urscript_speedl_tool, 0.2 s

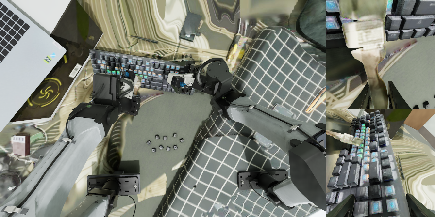R 42 522 128, -82 41 41, 21 -45 87, 75. L -103 546 17, 29 94 17, 94 -25 -23, 26. Camera 605, 1 100 -3, 100 -1 0

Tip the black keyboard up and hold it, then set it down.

speedl(in_tool([0.000, 0.000, 0.000, 0.00, 0.00, 0.00]), a=5) # right
rq_move(83) # right
speedl(in_tool([0.001, 0.078, 0.022, -0.08, 0.00, 0.04]), a=5) # left
rq_move(255) # left
